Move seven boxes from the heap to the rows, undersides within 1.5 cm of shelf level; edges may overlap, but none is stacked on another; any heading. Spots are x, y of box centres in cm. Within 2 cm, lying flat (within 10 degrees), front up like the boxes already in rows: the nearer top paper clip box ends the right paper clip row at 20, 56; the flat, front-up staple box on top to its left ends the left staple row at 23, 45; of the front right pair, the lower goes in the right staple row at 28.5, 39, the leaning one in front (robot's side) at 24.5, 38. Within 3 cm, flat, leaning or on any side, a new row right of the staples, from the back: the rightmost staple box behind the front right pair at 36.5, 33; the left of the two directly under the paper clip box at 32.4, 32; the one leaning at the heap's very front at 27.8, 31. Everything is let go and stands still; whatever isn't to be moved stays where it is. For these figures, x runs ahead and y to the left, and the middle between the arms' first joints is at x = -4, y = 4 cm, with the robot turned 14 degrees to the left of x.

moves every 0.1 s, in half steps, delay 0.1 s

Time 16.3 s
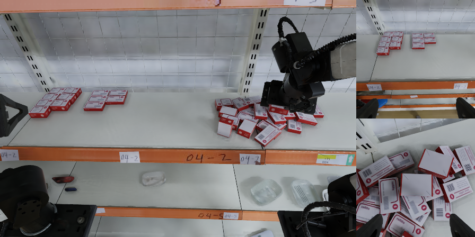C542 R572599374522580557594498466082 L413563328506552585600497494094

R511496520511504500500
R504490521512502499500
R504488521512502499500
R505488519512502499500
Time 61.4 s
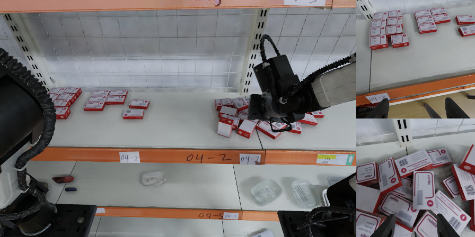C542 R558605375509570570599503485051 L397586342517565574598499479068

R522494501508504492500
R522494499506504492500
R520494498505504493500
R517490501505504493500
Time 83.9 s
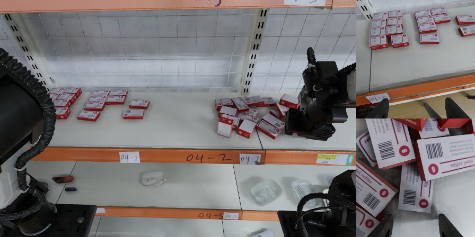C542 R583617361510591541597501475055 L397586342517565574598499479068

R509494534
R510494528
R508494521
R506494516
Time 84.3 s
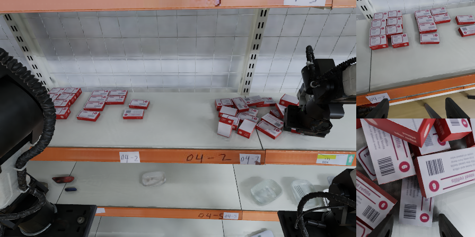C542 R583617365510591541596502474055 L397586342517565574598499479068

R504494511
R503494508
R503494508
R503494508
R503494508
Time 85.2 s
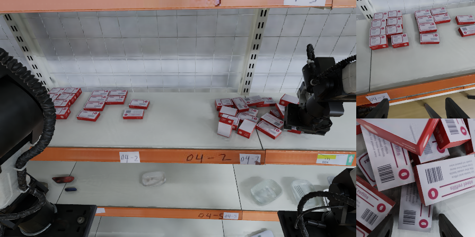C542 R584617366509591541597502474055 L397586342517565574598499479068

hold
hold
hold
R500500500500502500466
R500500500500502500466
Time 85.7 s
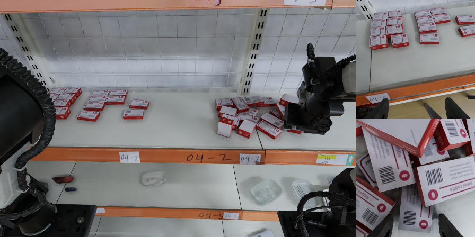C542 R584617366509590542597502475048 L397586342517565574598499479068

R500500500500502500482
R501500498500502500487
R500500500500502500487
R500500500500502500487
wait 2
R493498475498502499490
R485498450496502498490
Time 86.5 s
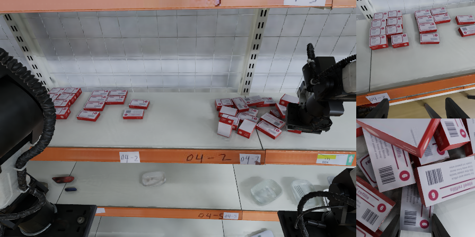C542 R584617366509590542597502474036 L397586342517565574598499479068

R484498432
R483504418493502497490
R491512420488502497490
R494516423486502496490
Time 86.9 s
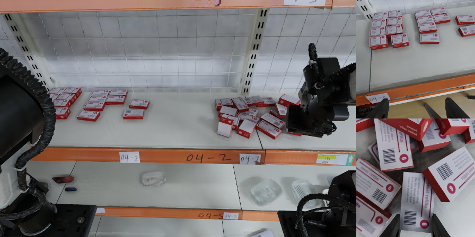C542 R581614361508589544597503475036 L397586342517565574598499479068

R499504438486502496490
R499492452486500498490
R502482475493500497490
R502472496499500497490
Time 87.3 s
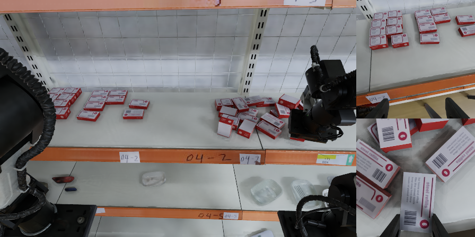C542 R580613355508591541597503475036 L397586342517565574598499479068

R503476503
R502484501
R501496492
R502496490
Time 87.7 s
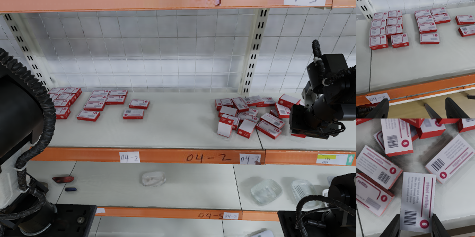C542 R580610356508590542597503475036 L397586342517565574598499479068

R501496492
R503496493
R502496495
R502498496
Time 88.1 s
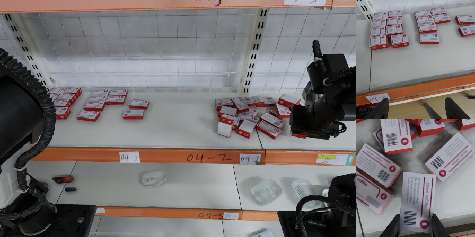C542 R580610355508591542597503475036 L397586342517565574598499479068

hold
hold
hold
hold
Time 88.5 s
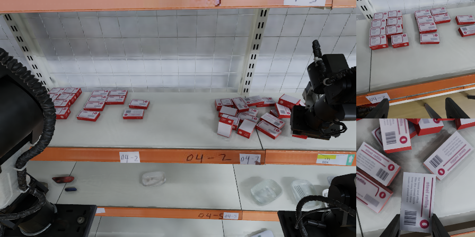C542 R581610355509591541597502474036 L397586342517565574598499479068

R476482500506488507490 L525494513500496485500
R452466501509474515490 L548488525498490469500
R416442513526456526490 L581480535496488448500
R390430526539442535490 L597478538494482434500
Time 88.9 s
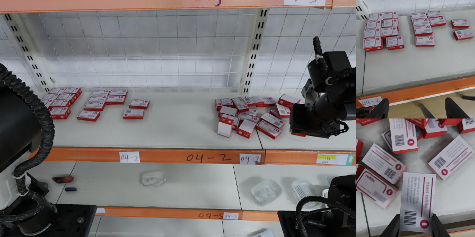C542 R578606355505589546598505479036 L402585345521564573597492479068

R371424526549430539490 L608474538493482425500
R361420524556424542490 L612468538491484422500
R359422519559424541490 L608460538492488422500
R361422514561424540490 L601456538492490424500
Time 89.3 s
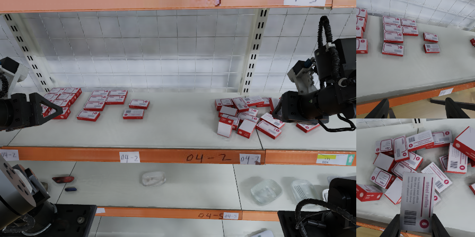C542 R561594358476575562597523511036 L421581349540558570590461480068

R365420509562424538490 L595454537493492427505
R368414508566424540490 L591448537494494430505
R368406501568422539490 L586442542495496430507
R371400496570422539490 L586434544497496431505
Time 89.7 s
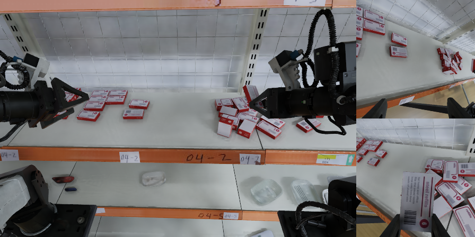C542 R544585359444552564583532547036 L439577351560546566572432482074

R375396487571422538490 L588426543501498428507
R378394479572424540490 L588418543502498426505
R384394471573424538490 L583412540502496426507
R390398463571424538490 L577404538503494427505
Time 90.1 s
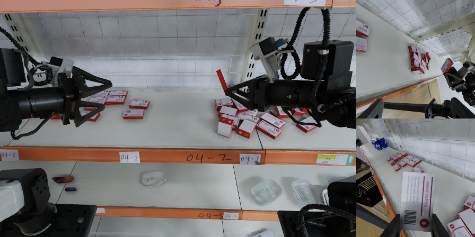C542 R525574359417525551556528578036 L456572353578528557543411486082

R398406460569428537490 L570402535503492427507
R405404458566430538490 L563402530504492425505
R417408470561440535490 L557398525503490423506
R432416475555450533490 L553394519502488420500
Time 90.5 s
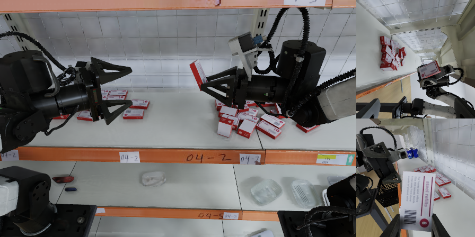C542 R509567357403504525525516595036 L471567353587509549513401495091

R455438483542464525490 L547388512501488418500
R470462489530476517490 L539386506501488413500
R488480493518488510490 L530398502497488418500
R498494495509494504490 L523408497494490423500
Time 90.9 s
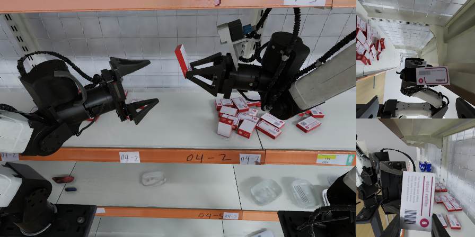C542 R501560358401491510510502599036 L484565353588492547486401510093

R502502495504498500490 L512430497499492447500
R503504497 L508458501503494473500
R503506497 L493464506507490484500
R503506497 L491466507508490486500
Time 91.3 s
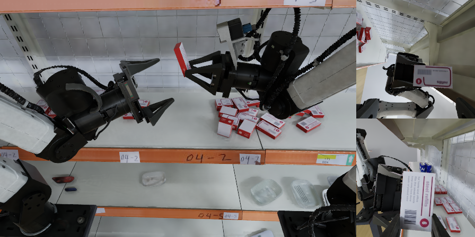C542 R501559358401490510510501600036 L490563352587483546472406518093

R503506497 L490464509510490487500
R503506497 L490464509510490487500
R503506497 L490466509510490487500
R503506497 L490466509510490487500
R502504496 L491466507510492487500
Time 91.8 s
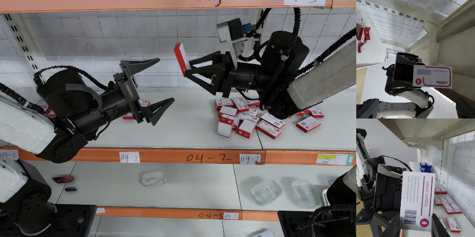C542 R501559358401490509509501600036 L490563352586482547471406517093

R502504496 L492470503507494488500
R501504498 L495476502506496492500
L498486499504498495500
L500494500
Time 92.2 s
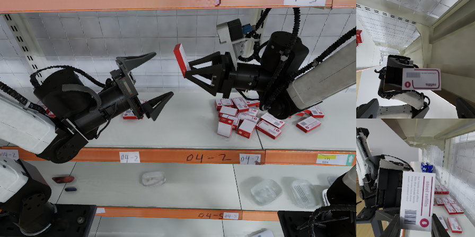C542 R501559357401490508508501600036 L489559353584476549466407513093

hold
hold
hold
hold
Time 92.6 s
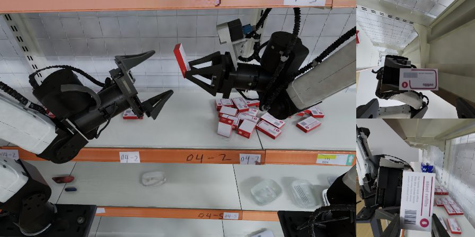C542 R501559357401490507508499600036 L489558353583475549465407512093

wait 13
L509506510494488504500
L517508521491476507500
L526502526492476508500
L523496532495476507500
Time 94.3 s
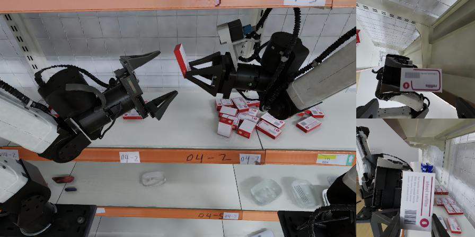C542 R501559357401490508508500600036 L493558352583477551466407513093

L517492531498482504500
L517494525499490502500
L516500522
L517500521499498502500
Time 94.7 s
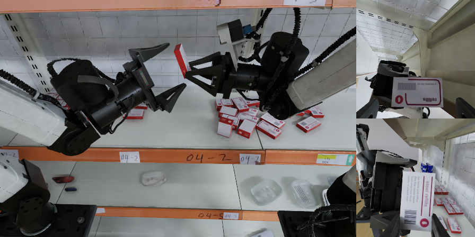C542 R501559357401490508508500600036 L497556356580477555465407512093

L515496515
L512490512502500501500
L506492507
L503502503
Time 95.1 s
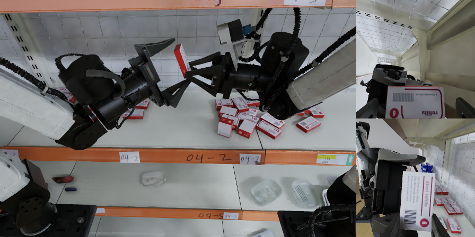C542 R501559357401490508508500600036 L499554358580476555465407511093

L501510503
L500510504
L498510504
L499508502
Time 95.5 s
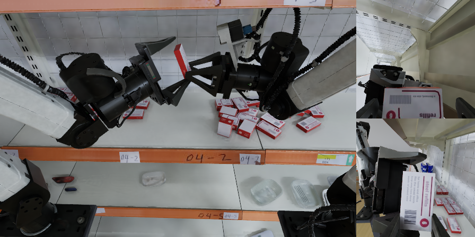C542 R501559357401490508508500600036 L500554358580476555464407511093

L499508502
L499506502
L499504502
hold
